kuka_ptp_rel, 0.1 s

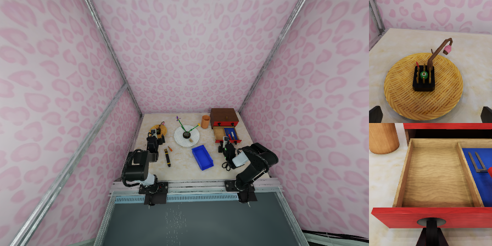R joints 18 95 8 61 17 8, 327 -254 40, 90 -3 -43, -3 -100 0, 10. L joints 1 86 18 49 -3 -4, 380 318 110, 94 7 -33, 9 -100 4, 94. Camera -134 87 887, 64 -1 -77, -2 -100 -1

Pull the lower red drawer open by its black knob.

R: PTP_REL {A1 -0.02, A2 0.04, A3 -0.04, A4 0.06, A5 0.50, A6 0.18}
R: GRIP(0.0)
